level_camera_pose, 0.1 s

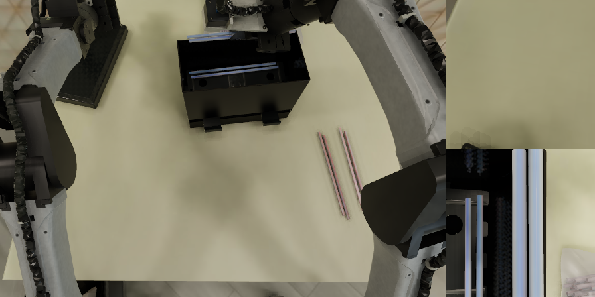R 41 430 387, -56 77 31, -14 -45 88, 12. L -283 567 563, -16 58 80, 98 0 20, 90. Camera 641, 4 93 37, 100 -4 0
R510607347444577531486455588012 L429642391484558580598500520090

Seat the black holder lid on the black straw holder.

R510609347446578530487456589010 L429644392484559579598500520091
